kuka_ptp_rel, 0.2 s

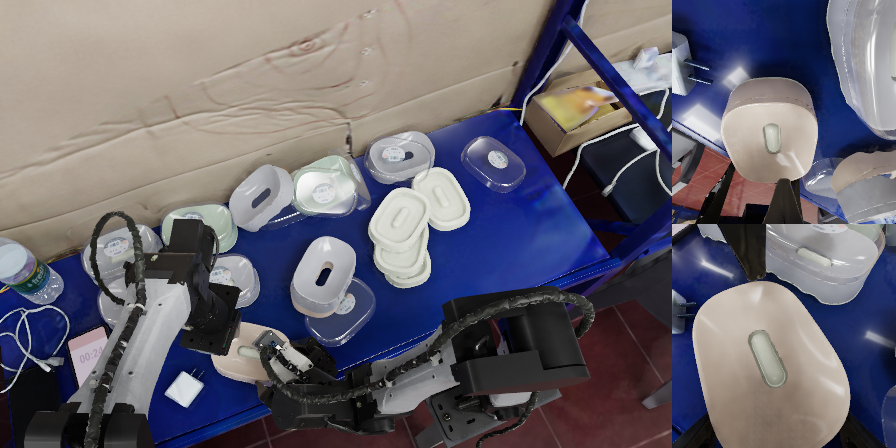R joints 75 96 31 16 33 35, 176 59 29, 67 38 -64, 48 -88 -2, 82. L joints -23 92 63 -61 12 -77, 238 108 88, -8 -20 -98, 81 -58 5, 0. Camera -41 45 922, 42 -17 -89, -38 -93 0

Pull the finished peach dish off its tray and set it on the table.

R: PTP_REL {A1 0.00, A2 -0.05, A3 0.00, A4 -0.14, A5 0.03, A6 0.00}
R: GRIP(75.3)
L: PTP_REL {A1 -0.28, A2 0.17, A3 -1.25, A4 1.36, A5 0.17, A6 -0.29}
